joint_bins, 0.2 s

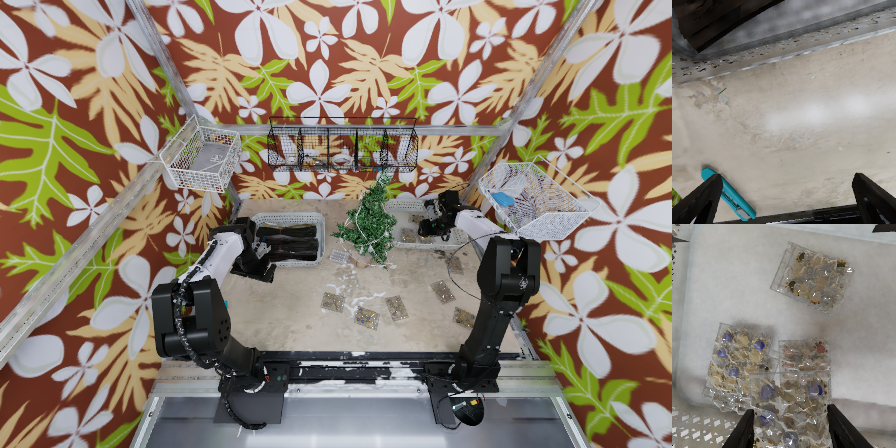R joints -3 120 95 -40 -5 -10, 499 -317 75, 40 7 -91, 14 -99 -1, 52. L joints 7 94 70 -66 0 20, 284 338 98, -1 1 -100, -25 -97 0, 90. Camera -47 67 800, 63 0 -78, 0 -100 0

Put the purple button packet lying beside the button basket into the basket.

128 141 131 133 130 130 98 128 128 128 128 128 128 254
